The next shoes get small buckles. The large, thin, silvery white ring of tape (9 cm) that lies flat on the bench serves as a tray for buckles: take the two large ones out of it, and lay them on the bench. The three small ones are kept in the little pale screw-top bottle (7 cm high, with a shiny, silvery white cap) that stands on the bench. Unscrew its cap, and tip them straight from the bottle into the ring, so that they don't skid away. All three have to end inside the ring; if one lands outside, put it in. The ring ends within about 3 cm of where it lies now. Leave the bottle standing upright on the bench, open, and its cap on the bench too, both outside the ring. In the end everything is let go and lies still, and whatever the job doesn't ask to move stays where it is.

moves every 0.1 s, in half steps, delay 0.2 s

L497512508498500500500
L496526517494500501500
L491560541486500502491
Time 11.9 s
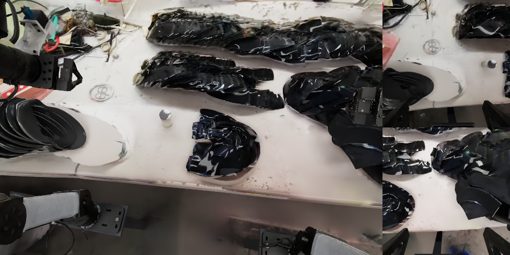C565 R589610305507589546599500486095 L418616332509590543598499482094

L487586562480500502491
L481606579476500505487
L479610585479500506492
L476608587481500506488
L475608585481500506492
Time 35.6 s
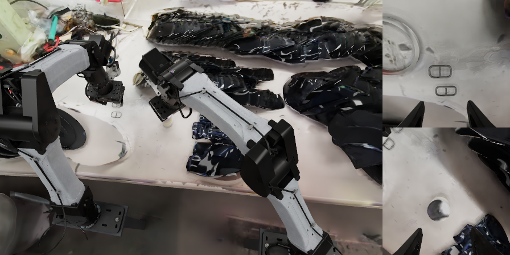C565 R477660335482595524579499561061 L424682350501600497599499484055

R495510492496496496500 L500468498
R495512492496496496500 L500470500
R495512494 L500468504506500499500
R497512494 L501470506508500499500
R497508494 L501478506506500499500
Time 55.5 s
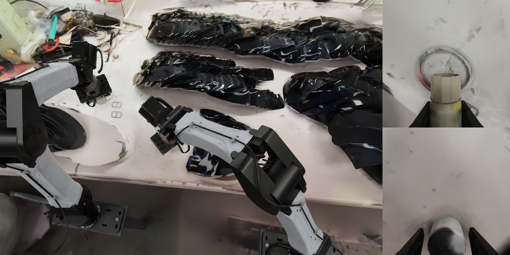C565 R475685318483596521576499565058 L410682360487595528592501540037

R516398478 L519500458445504472490
R512404483 L519494454443504472490
R508420485 L519490454443504472490
R505442491 L519490452447504474490
R499454494 L520492447449502474490
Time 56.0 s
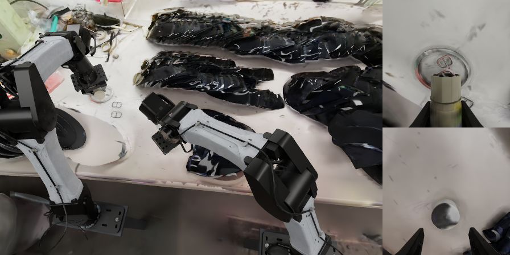C565 R477677315484597520576499565058 L409681361498600507592499540037

R496456498 L522496445459502478490
R494454501505500506500 L522498447468502483490
R492454503505500506500 L521500449476502487490
R492454503505500508500 L520500462481500490490
R492458503505500508500 L519500470485500492490
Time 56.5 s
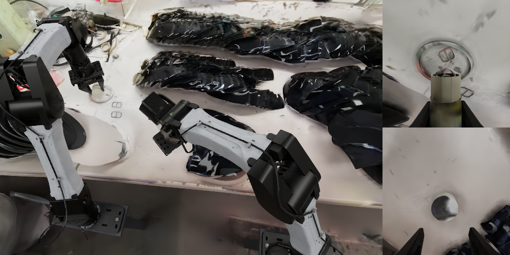C565 R479675314486597519576499565058 L409679359506599487592499539037

R496472500505500506500 L517502472487500491490
R496488500 L516502478489500493490
L510504485491500495490
R500508500 L507504489494500497490
R500508500 L506502495
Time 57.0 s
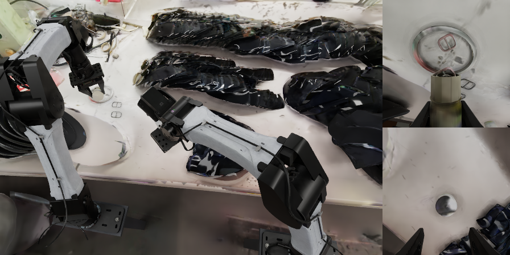C565 R478669314482596522576500565058 L411678356509598481592499539037

R500508500
R500508500
R500508500
R500508500
R500508500
R500508500
R500506500
R500506500
R500506500
R500506500
R500506500 L498500504500492496490
R500506500 L499500508499484490490
R500506500 L503500512496472482490
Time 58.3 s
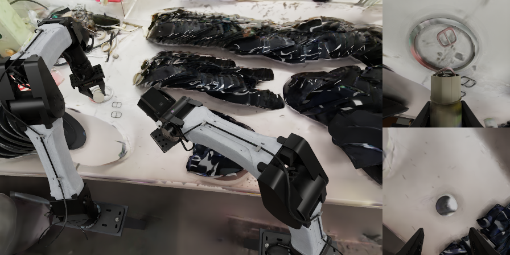C565 R478669314482596522576500565058 L412679355511597479592498540037

R500504500 L501502512493462477490
L501502510491454473490
L505500508491452471490
L511498507491452471490
L513496509490450469490
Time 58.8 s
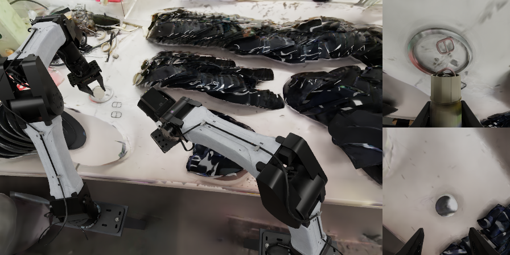C565 R478669314483596521576499565058 L412678358524595482583490554037

L513496511490450469490
L511496511490450469490
L509496511491448471490
L510496513493448471490
L509500511493454473490
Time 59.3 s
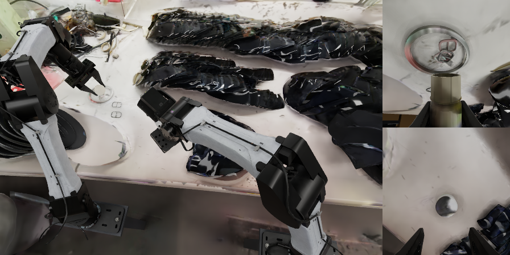C565 R477669314482596522576500565058 L414677360543590488562481576037

L507498511495458474490
L505494511498472482490
L505492508501482488490
L505492506503488494490
L504492504501492494490
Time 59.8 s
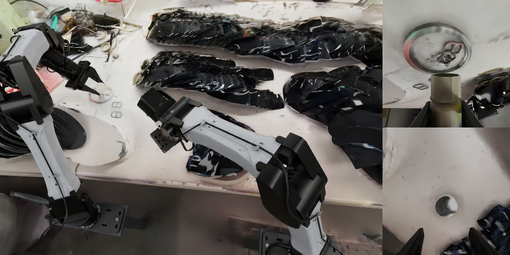C565 R477669314482596522576500565058 L416678361555583495540478589037

L502492502502494496490
L502488502504494496490
L500490502504496498490
L498490500
L498486502
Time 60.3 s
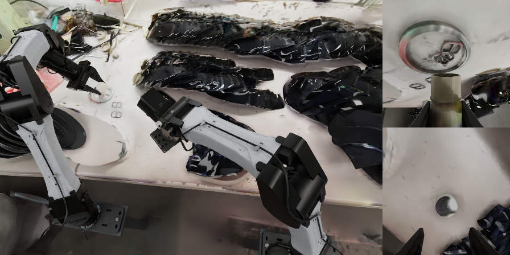C565 R477669314482596522576500565058 L417678362557582496537478590037

L498486502
L500492500
hold
L500504498
L500504498
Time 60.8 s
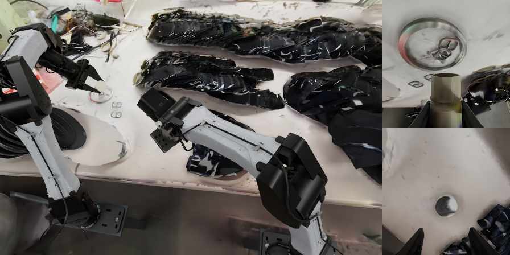C565 R477669314482596522576500565058 L417676362558582499536476590037

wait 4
L502494498508508499490
L506486497518516500490
L513464494540534500490
L522442498560550497490
L536426496576562498490
